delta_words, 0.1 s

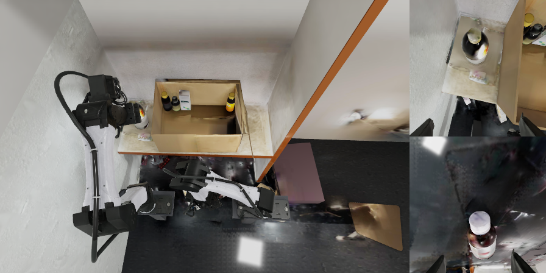R 44 1188 247, 22 94 26, -42 -15 90, 57. L -279 632 411, -9 84 53, 98 0 17, 76. Camera 1269, -1 89 46, 100 1 0

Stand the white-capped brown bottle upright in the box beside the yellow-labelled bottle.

R right 6 down 8 away 5 tipaway 2 ccw 1 tipright 2 L up 2 tipaway 0 open 1
